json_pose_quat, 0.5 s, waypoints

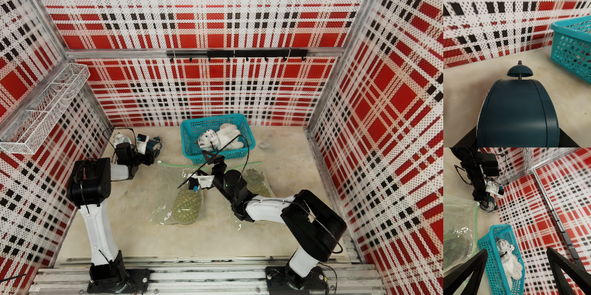R 354 19 220, 77 64 -2, 25 -28 93, 95. L 565 300 43, 85 -34 -41, -37 -93 0, 59. Camera -110 -48 869, 64 -1 -77, -1 -100 0
{"right": {"position": [0.354, 0.019, 0.220], "rotation": [0.171, 0.421, 0.576, 0.680], "gripper": 0.095}, "left": {"position": [0.565, 0.300, 0.043], "rotation": [0.104, 0.825, -0.156, 0.533], "gripper": 0.059}}

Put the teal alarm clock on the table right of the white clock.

{"right": {"rotation": [0.171, 0.421, 0.575, 0.680]}, "left": {"position": [0.565, 0.299, 0.045], "rotation": [0.106, 0.824, -0.160, 0.533], "gripper": 0.088}}
